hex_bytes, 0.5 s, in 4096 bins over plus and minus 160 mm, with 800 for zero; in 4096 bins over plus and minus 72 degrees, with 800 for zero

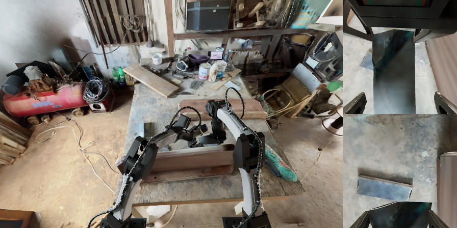R 259 766 504, 24 97 -2, -2 -2 -100, 74. L 164 782 487, 83 56 4, 6 -2 -100, 92. Camera 872, -2 75 67, 100 2 0

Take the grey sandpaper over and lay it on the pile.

80080080080080080067C80580C812802803801000
